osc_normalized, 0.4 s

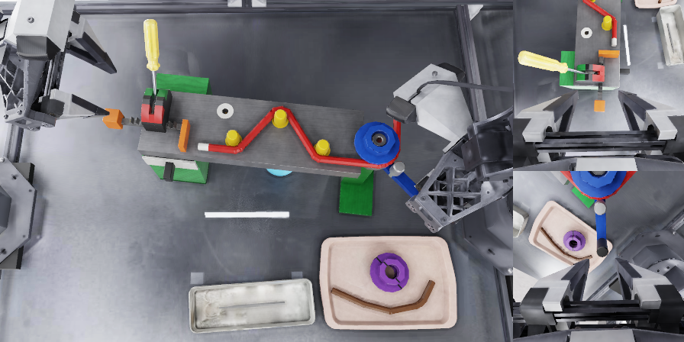R -5 -261 218, 1 0 -100, 65 -76 1, 34. L 113 175 271, 0 -57 -82, -100 7 -5, 54. Camera -151 -22 794, 29 1 -96, 0 -100 -1

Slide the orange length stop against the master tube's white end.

[0.000, 0.000, 0.000, 0.000, 0.000, 0.000, -0.19, 0.011, 0.120, -0.110, 0.029, 0.006, -0.037, -0.89]
